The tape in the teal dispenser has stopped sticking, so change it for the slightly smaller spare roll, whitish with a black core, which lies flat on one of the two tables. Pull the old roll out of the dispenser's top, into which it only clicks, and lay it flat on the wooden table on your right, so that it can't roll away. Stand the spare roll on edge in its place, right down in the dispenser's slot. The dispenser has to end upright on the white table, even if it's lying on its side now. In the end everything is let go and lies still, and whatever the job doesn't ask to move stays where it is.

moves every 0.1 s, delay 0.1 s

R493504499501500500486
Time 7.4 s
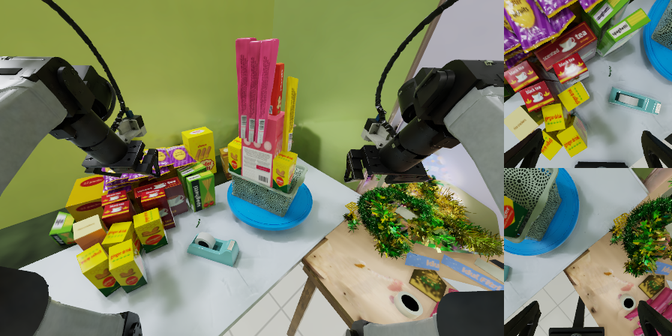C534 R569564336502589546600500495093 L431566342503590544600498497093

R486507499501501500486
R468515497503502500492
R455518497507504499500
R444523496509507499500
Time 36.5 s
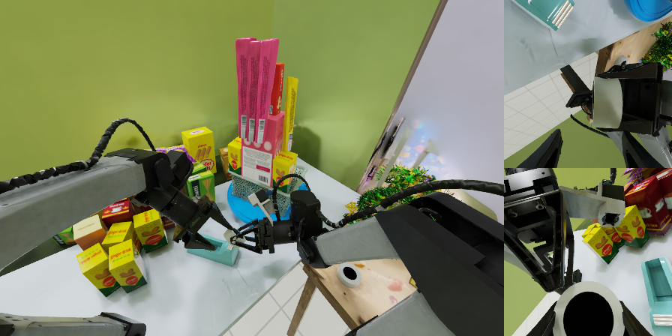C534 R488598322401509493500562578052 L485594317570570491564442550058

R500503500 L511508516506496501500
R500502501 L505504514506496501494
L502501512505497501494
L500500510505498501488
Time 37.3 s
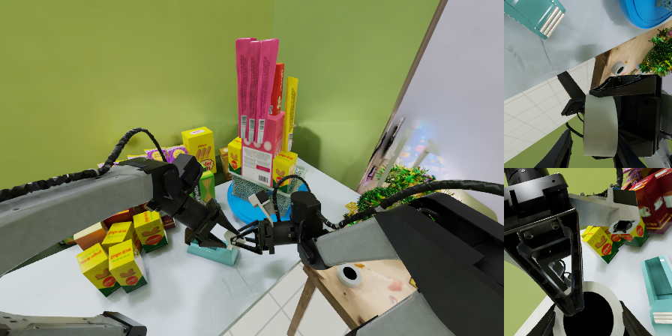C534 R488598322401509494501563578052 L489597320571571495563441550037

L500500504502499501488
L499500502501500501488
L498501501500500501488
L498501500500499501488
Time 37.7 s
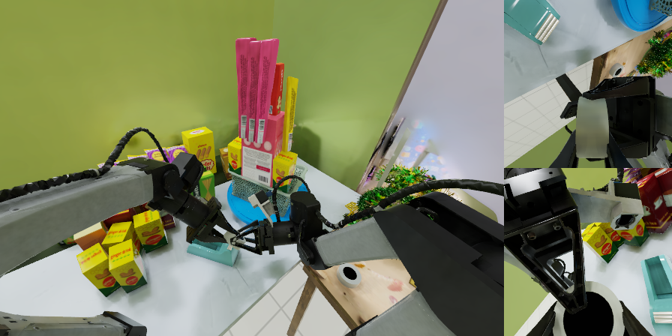C534 R488599322401509494501563577052 L489597321571570497563439549024

L498501500500499501494
L499501500500500501494
L499500500500500501494
L499500500500500501504
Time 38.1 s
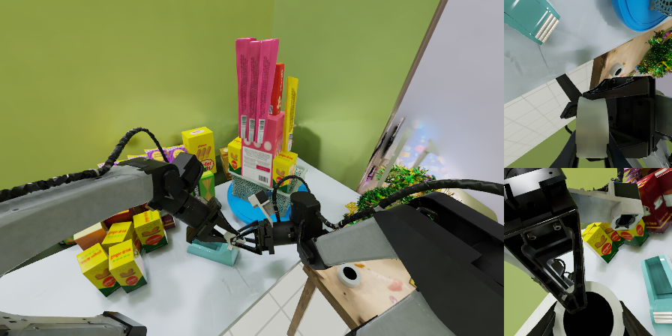C534 R488599322401509494501563577052 L489597321571570497563439549024

R500500500500500500525
R501500500500500500525
R500500500500500500516
L502497499
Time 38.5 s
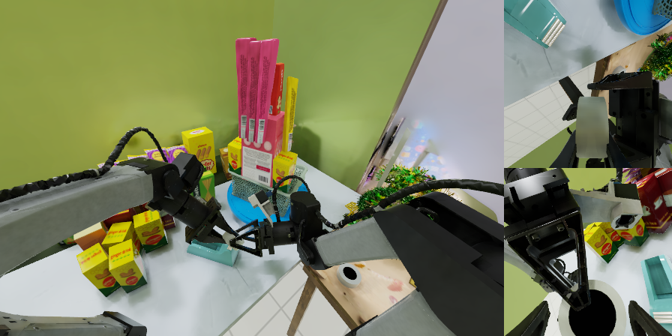C534 R488599322401509494501563577076 L488598321569573497564441549024

L503497499
L503497500
R507500500 L503497500
R514499501 L502497500
R530497500499501498500 L502497500
R544494500500502496500 L502497500
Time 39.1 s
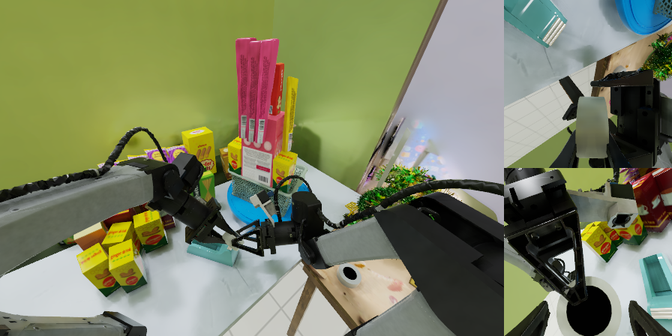C534 R490599322401509495502564577076 L488598321569572497564441550024

R552490496499506491500 L497500504499497502500
R552490492496509486500 L493503507498493506500
R555494484491515479500 L484509514495486513500
R560493479488521474500 L476515519492481520500
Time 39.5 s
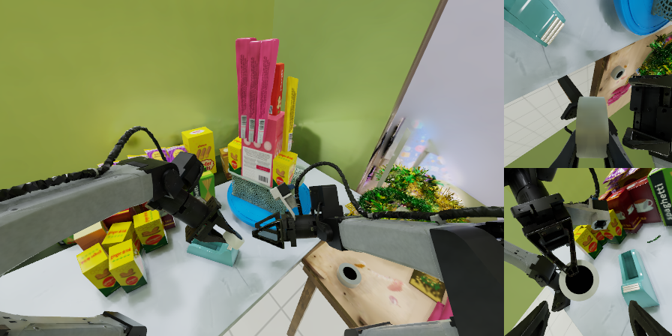C534 R504596326401516505514561578076 L488597321569573498563442552024

R564490478488526469500 L470521523490476526500
R563490475487527466500 L465526524488473530500
R558494473485526466500 L462528524487471531500
R551501474482524469500 L460527523487470532500
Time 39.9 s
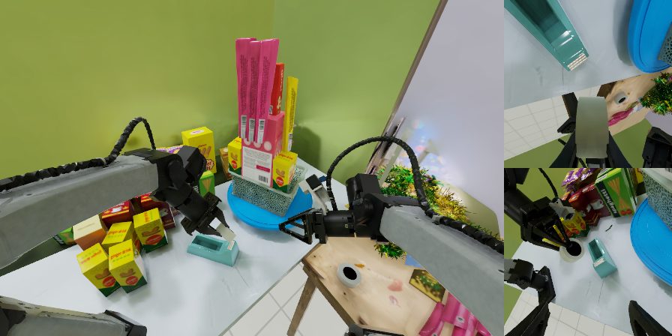C534 R523590326415541532551554567076 L482601328552585505561459568024

R550503478482525471500 L459526522487470533500
R552500481484526471500 L458526521487470533500
R547498483487524474500 L460526518488472532500
R543497485488523477500 L461528514488474530500
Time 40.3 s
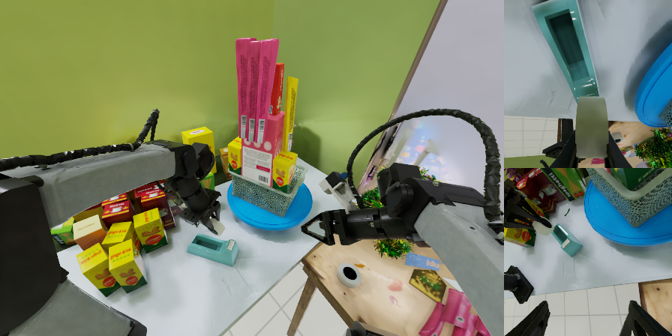C534 R538588322441567545580541545076 L474607338527596506547482586024

R532499488490517484500 L468527507491481524500
R522500490492513489500 L474526503493486519500
R512500492494508494500 L481520499495491514500
R506498494496505497500 L485516498497495510500
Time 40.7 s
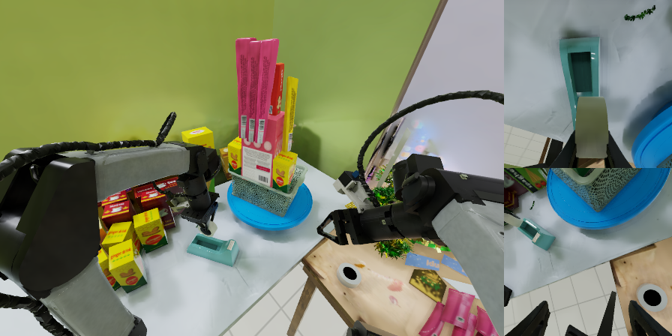C534 R548588319460579547591529529076 L468613342509600502532496595024

R503496495498503498500 L488513497497497508500
R502495496 L489512496497499507500
R501495497 L489511495497499507500
R500494497 L490511494497499507500
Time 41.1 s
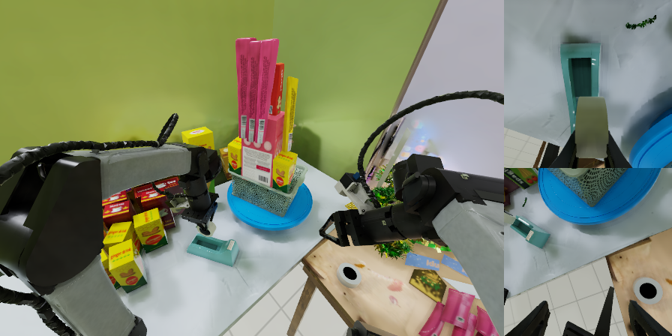C534 R549589319463581546593528526076 L467614342507600502530496595024

R500495497 L489511494496499507500
R499497498 L489511494496499507500
R499499498 L491509495497500506500
L494507495497500504500
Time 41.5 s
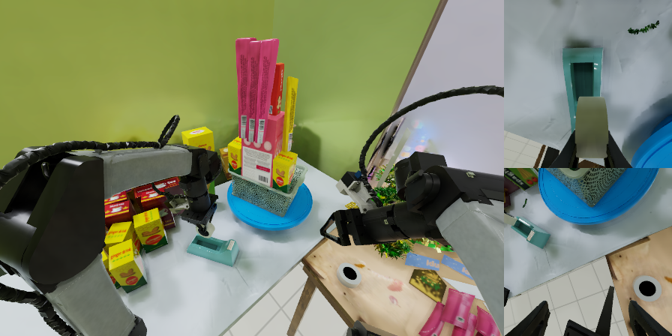C534 R549588318464581546593528525076 L466616342504600501530498596024

L496503496498500503500
L499501498
L500500498
L501500498
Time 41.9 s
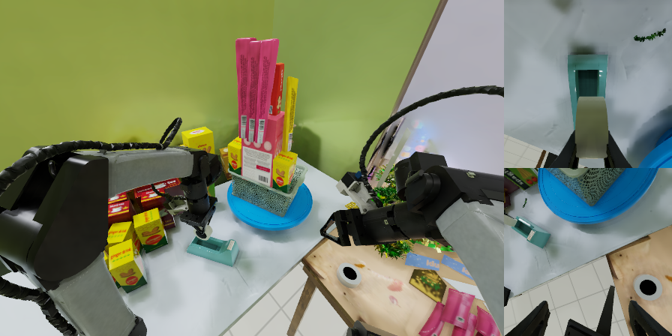C534 R549588318464581546593528524076 L464617341500600500529500596024

hold
hold
hold
hold
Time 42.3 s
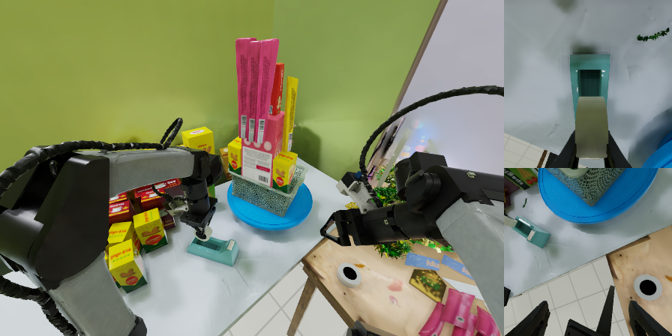C534 R549588318464581546593528524076 L464617341500600499529501596024

hold
L501503500
L501505500
L502508500
L501509500
L502510501
L502511502
L503510502
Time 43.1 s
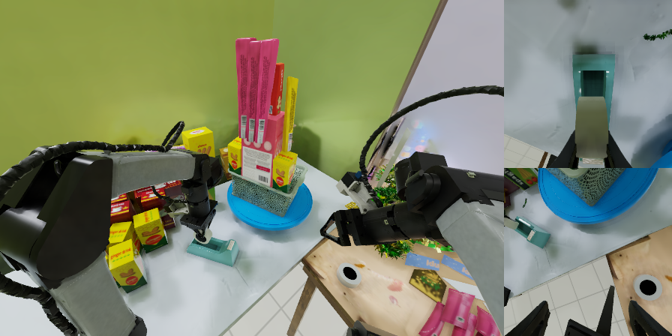C534 R549588318464581546593528524076 L464620340499600498530502596024

L502507503
L502504504
L502502504
L501502503
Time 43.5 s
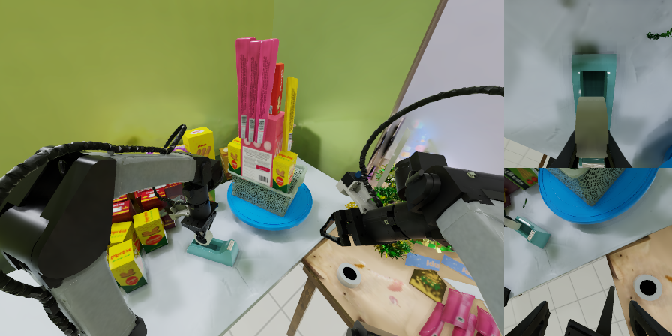C534 R549588318464581546593528524076 L464621340499600498530502595024

L501502503
L501502502
hold
hold
